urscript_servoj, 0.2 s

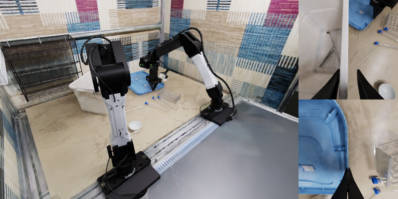R joints 17 125 95 -58 0 113, 402 -181 24, 1 1 -100, -99 11 -1, 0. L joints -18 89 66 -33 18 34, 361 133 153, 40 -45 -80, -82 -57 -9, 39. Camera -327 460 564, 65 -54 -54, -64 -77 0
servoj([0.2899, 2.1902, 1.6582, -1.0107, -0.0034, 1.9752]) # right
rq_move(254) # right
servoj([-0.3078, 1.5503, 1.1533, -0.5702, 0.3092, 0.5857]) # left
rq_move(149) # left

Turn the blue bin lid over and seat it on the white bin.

rq_move(255) # right
servoj([-0.3092, 1.5538, 1.1723, -0.5315, 0.3254, 0.5726]) # left
rq_move(145) # left
